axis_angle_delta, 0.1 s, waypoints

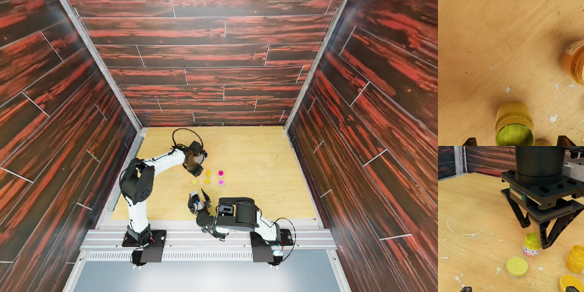R 198 65 87, 93 37 -6, 38 -92 12, 62. L 348 85 48, 13 -12 -98, -65 -76 0, 56. Camera -112 -56 884, 62 0 -79, 0 -100 0

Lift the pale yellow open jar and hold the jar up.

right position: -0.1 0.0 -0.1; rotation: -0.17 0.99 0.01 0.8; gripper: 6.2
left position: -0.1 0.1 -2.1; rotation: 0.57 0.82 -0.07 1.6; gripper: 5.6
